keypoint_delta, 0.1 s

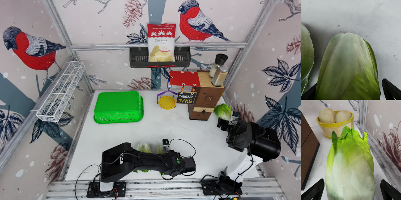R 521 830 529, 17 39 91, 98 6 -20, 92. L 83 821 275, -6 83 55, 99 -3 14, 91. Camera 884, -1 75 66, 100 1 0

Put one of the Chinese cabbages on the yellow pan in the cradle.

R499508500498497500499496503 L499515507501503499492500498
